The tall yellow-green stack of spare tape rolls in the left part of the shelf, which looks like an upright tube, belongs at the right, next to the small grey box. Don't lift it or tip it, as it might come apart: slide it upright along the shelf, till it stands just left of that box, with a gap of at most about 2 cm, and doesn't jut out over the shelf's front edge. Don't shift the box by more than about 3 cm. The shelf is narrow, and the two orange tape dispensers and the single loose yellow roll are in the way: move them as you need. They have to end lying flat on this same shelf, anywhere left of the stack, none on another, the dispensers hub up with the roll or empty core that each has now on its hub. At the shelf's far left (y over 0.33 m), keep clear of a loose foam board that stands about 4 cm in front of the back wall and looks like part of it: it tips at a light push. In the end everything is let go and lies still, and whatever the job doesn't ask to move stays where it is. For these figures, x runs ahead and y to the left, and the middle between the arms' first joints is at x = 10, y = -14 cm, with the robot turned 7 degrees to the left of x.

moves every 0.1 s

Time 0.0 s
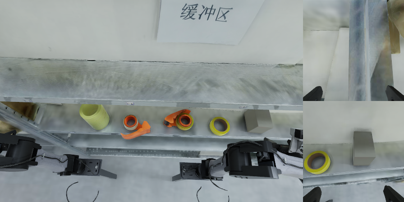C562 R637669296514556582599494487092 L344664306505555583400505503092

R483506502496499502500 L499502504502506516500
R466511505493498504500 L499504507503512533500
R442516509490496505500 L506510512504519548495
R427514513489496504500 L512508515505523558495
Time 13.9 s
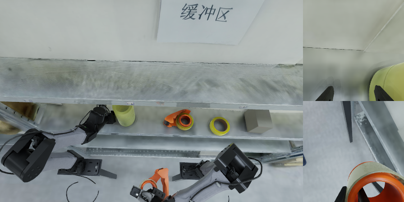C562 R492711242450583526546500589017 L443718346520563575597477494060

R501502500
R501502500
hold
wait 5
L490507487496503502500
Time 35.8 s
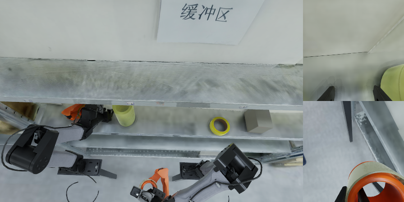C562 R493711242451583525546500589017 L439719349530563572595477481056

hold
L499502499
L499502499
L499502499
L499502499
L499502499
L499502499
L499502499
L499502499
L503499503500497500500
L508496508501495500500
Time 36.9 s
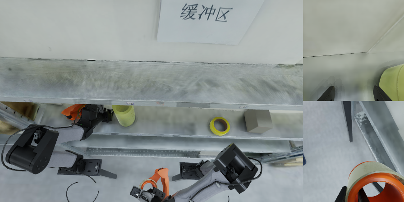C562 R493711242451583525546500589017 L440719349530563572595476481056

L512496509502494500500
L512496510502494500500
L515497509502493500500
L520497508502492500500
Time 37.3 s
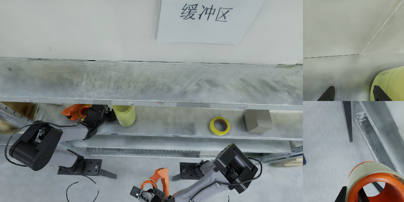C562 R493711242451583525546500589017 L446720350528563573596477483056

L532500506500494500500
L541502503499495501500
L544505501498496502500
L543508498496496503500
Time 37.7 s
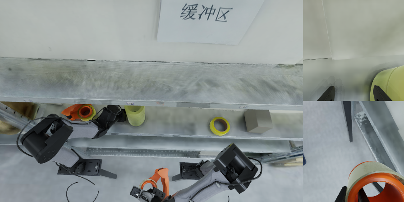C562 R493711242451583525546500589017 L461720350528563573596477483056

L541510497496496504500
L541509497496496504500
L542509498497496505500
L543508498497496504500
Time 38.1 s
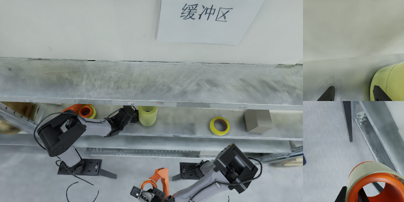C562 R493711242451583525546500589017 L478720349528564572596478482056

L542507498497496505500
L542507498498497505500
L541508498498497505500
L541509498498497506500
